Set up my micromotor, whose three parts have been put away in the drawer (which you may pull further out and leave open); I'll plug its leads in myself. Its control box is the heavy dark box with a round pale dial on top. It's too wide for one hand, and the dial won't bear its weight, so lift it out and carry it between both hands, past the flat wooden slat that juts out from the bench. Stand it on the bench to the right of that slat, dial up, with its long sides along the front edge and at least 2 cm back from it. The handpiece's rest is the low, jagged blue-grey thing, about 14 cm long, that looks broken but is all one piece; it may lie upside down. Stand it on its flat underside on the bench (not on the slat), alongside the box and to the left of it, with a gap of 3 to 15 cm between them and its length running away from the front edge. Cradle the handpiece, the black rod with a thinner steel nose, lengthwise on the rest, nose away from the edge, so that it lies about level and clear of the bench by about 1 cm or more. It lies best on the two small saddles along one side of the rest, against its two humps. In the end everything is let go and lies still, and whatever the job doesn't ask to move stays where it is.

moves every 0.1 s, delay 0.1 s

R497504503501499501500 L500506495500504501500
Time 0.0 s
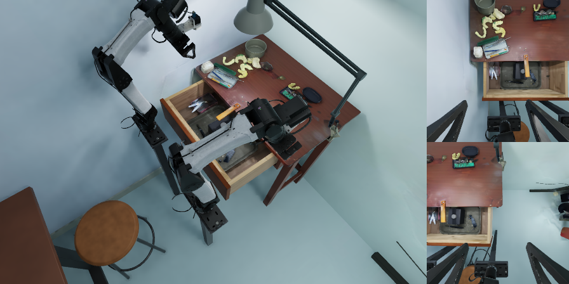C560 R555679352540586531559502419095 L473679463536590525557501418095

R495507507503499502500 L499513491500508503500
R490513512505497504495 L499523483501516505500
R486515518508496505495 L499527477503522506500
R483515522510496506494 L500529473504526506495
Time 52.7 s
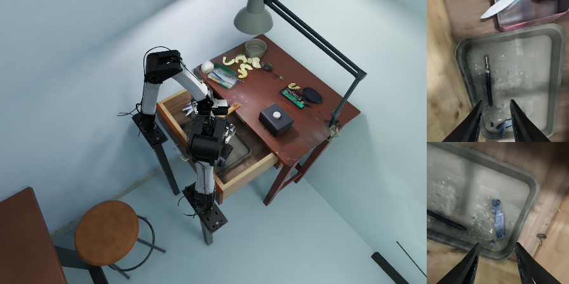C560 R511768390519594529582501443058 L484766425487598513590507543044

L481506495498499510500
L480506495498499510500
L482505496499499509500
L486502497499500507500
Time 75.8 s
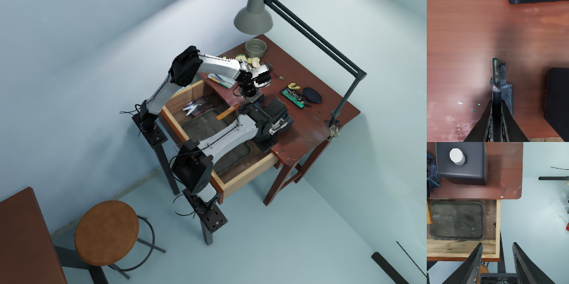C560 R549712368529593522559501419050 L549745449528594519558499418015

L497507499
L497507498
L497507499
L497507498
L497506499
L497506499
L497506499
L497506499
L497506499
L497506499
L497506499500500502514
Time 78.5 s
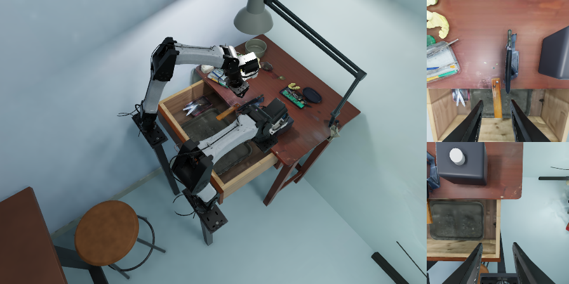C560 R549712368529593522559501419050 L529725445521596518558503419044

L500479496500500495500
L501479497501500494500
L501479497501500494500
L502479497501500494500
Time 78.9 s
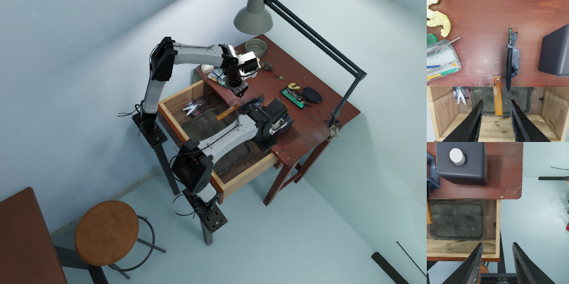C560 R549712368529593522559501419050 L528724445520596518558503419044

L502481497501500494500
L502488498500500496500
L502496499
L502502500
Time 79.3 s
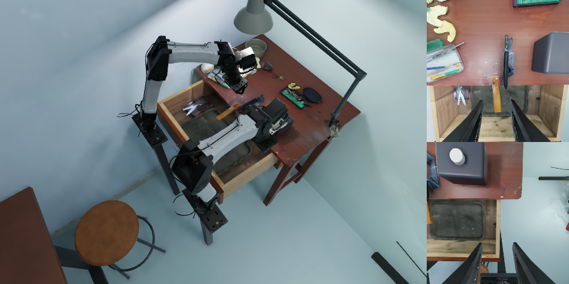C560 R549712368529593522559501419050 L528719444525595519558501418044

L502503500
L502503500
L501503501
L502502501
L501502501
L501502501
L501502501
L501502501
L501502501
L501502501
L501502500
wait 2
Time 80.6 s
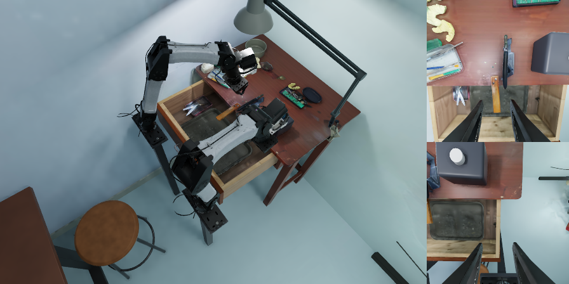C560 R549712368529593522559501419050 L529719444525595518558500418044

hold
hold
hold
hold
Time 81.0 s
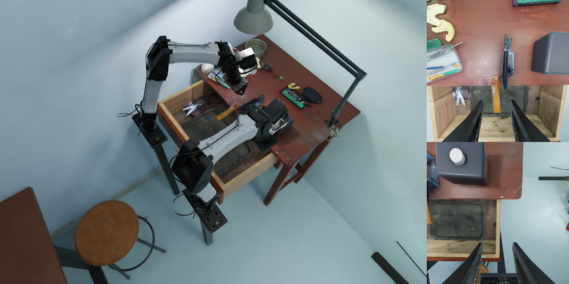C560 R549712368529593522559501419050 L529720444525595518558500418044

hold
hold
hold
hold
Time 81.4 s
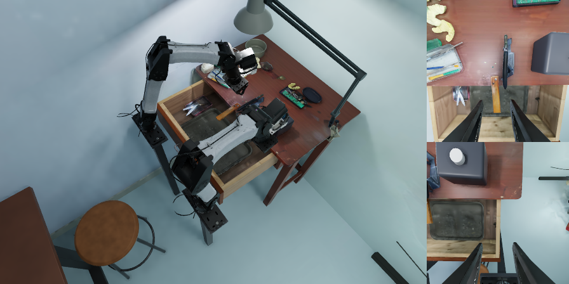C560 R549712368529593522559501419050 L529719444525595518558500418044

done
